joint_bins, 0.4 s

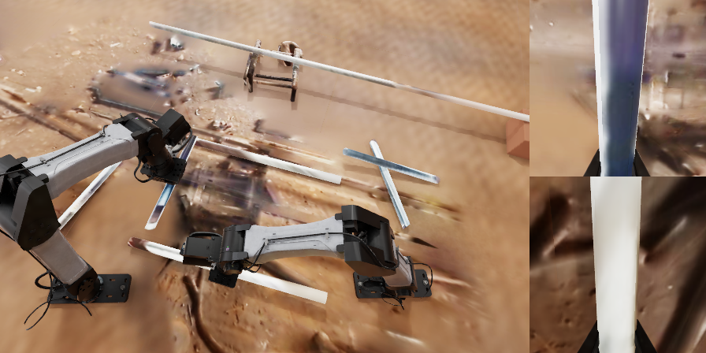R joints 85 122 94 -51 1 12, 40 48 38, 3 18 -98, 96 -29 -2, 26. L joints -37 103 80 -65 -1 -21, 275 199 92, 6 -1 -100, -28 -96 0, 22. Camera -125 -35 864, 47 -3 -88, -2 -100 2

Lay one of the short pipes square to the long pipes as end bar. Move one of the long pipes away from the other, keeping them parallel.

128 129 124 133 128 128 0 127 129 122 135 127 128 0
